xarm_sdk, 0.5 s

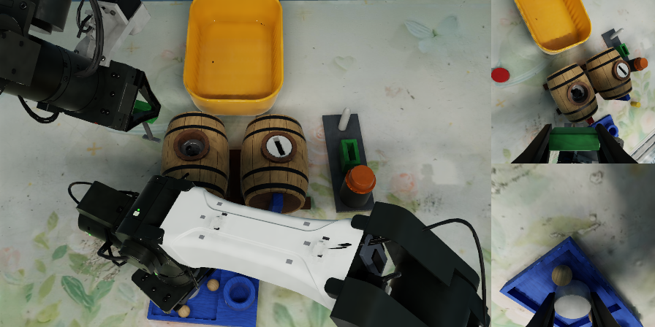R 193 91 24, 0 0 -100, 75 -66 0, 34. L 355 135 225, 31 -44 -84, -44 -85 28, 44. Camera 11 4 730, 46 0 -89, 0 -100 0
right.set_servo_cartesian([192.7, 91.2, 23.5, -180.0, -0.3, 48.5])
right.set_gripper_position(315)
left.set_servo_cartesian([354.5, 135.1, 224.9, 161.7, -27.5, -18.9])
left.set_gripper_position(405)

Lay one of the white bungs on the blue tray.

right.set_servo_cartesian([192.6, 90.1, 23.3, -180.0, -0.3, 48.5])
right.set_gripper_position(457)
left.set_servo_cartesian([354.5, 135.2, 224.8, 161.7, -27.5, -18.9])
left.set_gripper_position(0)
